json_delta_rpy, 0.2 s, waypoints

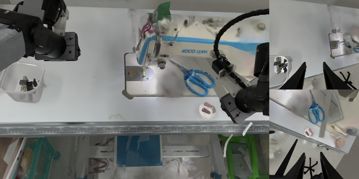R 283 -307 154, 38 -7 -92, 45 -86 26, 39. L 434 114 163, 48 -24 -84, -11 -97 21, 44. Camera 5 2 691, 51 -10 -86, -4 -100 9

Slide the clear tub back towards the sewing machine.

{"right": {"position": {"x": -0.6, "y": 0.8, "z": 0.8}, "rotation": {"roll": 0.1, "pitch": 0.0, "yaw": -0.2}, "grip": 0.43}, "left": {"position": {"x": -36.1, "y": 91.6, "z": -20.0}, "rotation": {"roll": 10.6, "pitch": 16.4, "yaw": 5.5}, "grip": 0.48}}
